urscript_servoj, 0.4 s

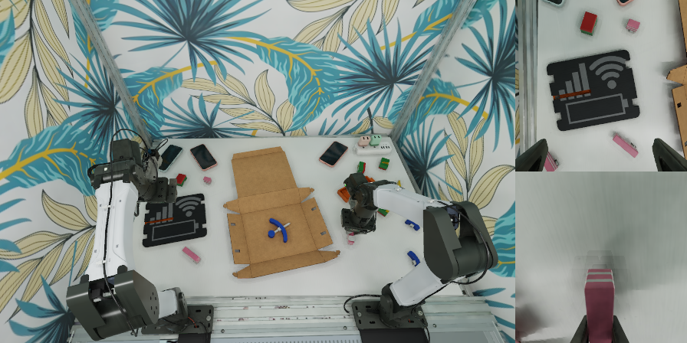R joints 11 91 52 -50 0 22, 253 -254 35, 0 1 -100, -19 -98 -1, 17. L joints 14 75 78 -67 6 13, 295 359 231, 43 0 -90, 0 -100 0, 91. Camera -128 65 859, 62 0 -78, -2 -100 -2
servoj([0.1986, 1.5916, 0.9116, -0.8692, 0.0047, 0.3851]) # right
rq_move(210) # right
servoj([0.2453, 1.3078, 1.3547, -1.1719, 0.1101, 0.2252]) # left
rq_move(7) # left

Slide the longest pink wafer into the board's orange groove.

servoj([0.3007, 1.2089, 0.7694, -0.7252, -0.2230, 0.1808]) # right
rq_move(252) # right
servoj([0.1485, 1.1121, 0.9664, -0.6894, 0.4691, 0.2047]) # left
rq_move(56) # left
